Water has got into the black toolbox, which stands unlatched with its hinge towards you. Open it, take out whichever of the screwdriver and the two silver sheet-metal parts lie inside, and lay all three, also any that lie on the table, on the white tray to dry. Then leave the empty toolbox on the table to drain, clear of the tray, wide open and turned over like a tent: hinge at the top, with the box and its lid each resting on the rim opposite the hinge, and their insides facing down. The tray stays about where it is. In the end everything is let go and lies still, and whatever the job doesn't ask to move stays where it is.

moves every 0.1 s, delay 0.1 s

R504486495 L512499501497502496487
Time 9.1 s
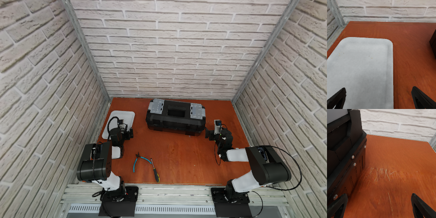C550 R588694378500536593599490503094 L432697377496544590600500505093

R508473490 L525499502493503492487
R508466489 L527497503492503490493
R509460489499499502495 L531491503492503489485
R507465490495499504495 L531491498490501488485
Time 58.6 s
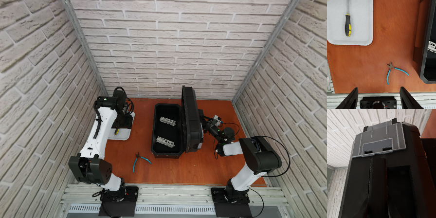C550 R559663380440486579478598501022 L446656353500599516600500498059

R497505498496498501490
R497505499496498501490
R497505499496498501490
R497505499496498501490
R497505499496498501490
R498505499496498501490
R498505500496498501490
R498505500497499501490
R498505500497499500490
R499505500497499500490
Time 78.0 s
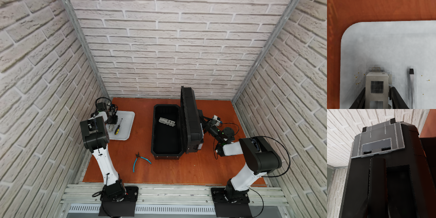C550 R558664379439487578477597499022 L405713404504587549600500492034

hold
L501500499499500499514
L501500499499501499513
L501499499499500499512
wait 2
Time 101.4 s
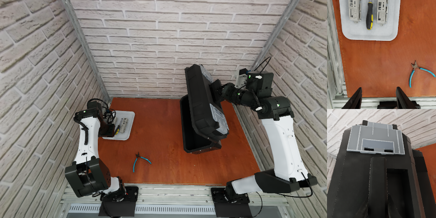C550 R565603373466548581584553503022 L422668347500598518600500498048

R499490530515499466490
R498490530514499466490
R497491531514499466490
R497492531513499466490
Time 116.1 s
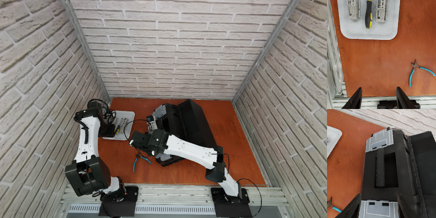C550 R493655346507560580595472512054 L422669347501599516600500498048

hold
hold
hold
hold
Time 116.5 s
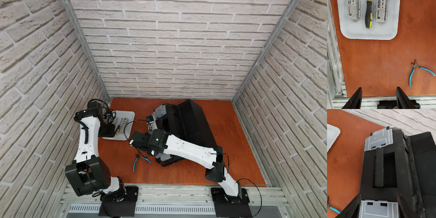C550 R493656346508560580595470512054 L422669347501599516600500498048

hold
hold
hold
hold
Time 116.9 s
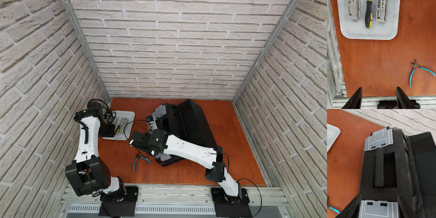C550 R493656346508560580595470513054 L422669347501599516600500498048

hold
hold
hold
hold
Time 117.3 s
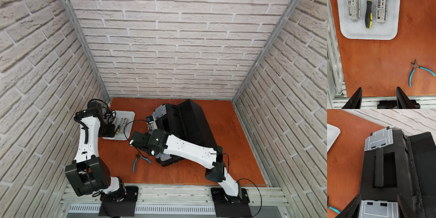C550 R493656346508560580595470513054 L422669347501599516600500498048

hold
hold
hold
hold
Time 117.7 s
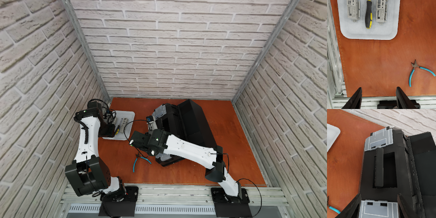C550 R493656346508560580595470513054 L422669347501599516600500498048

done
